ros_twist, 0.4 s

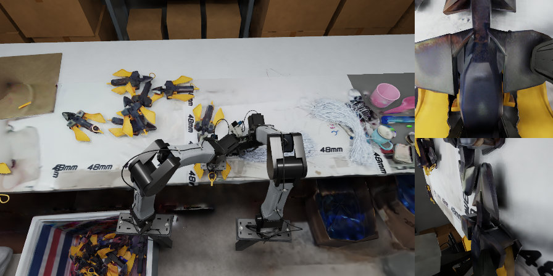R 319 -62 44, 0 81 -58, 4 -58 -81, 0. L 253 -25 17, 23 1 -97, 2 -100 0, 33. Camera -154 -6 969, 49 1 -87, 4 -100 1

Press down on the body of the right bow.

right_twist: {linear: {x: -0.008, y: -0.002, z: -0.025}, angular: {x: 0.00, y: 0.00, z: 0.00}}
right_gripper: {position: 0.000}
left_twist: {linear: {x: 0.000, y: 0.000, z: 0.000}, angular: {x: 0.00, y: 0.00, z: 0.00}}
left_gripper: {position: 0.000}
